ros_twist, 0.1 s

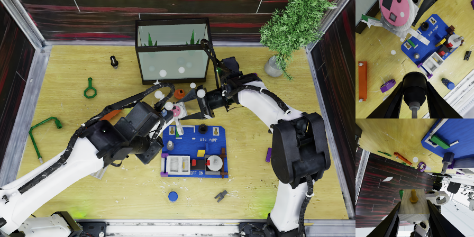R 358 -28 148, -16 91 -38, -90 -29 -32, 48. L 244 60 157, 29 -29 -91, -71 -71 0, 41. Camera 4 -5 857, 42 -1 -91, 0 -100 1

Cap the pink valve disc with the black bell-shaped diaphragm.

right_twist: {linear: {x: 0.000, y: 0.000, z: 0.000}, angular: {x: 0.00, y: 0.00, z: 0.00}}
right_gripper: {position: 0.036}
left_twist: {linear: {x: 0.149, y: -0.064, z: 0.136}, angular: {x: -0.26, y: -0.36, z: -0.04}}
left_gripper: {position: 0.034}
